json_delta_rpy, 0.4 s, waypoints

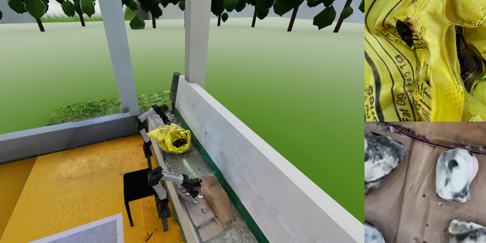R 270 -374 91, 36 17 -92, 31 -95 -6, 73. L 280 398 325, 49 -1 -87, -3 -100 -1, 95. Camera -127 -1185 1433, 28 78 -56, 94 -34 0

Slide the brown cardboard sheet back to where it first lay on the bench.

{"right": {"position": {"x": 48.4, "y": -101.9, "z": 6.1}, "rotation": {"roll": 3.5, "pitch": -2.1, "yaw": -1.8}, "grip": 0.72}, "left": {"position": {"x": -0.1, "y": -0.1, "z": 0.0}}}
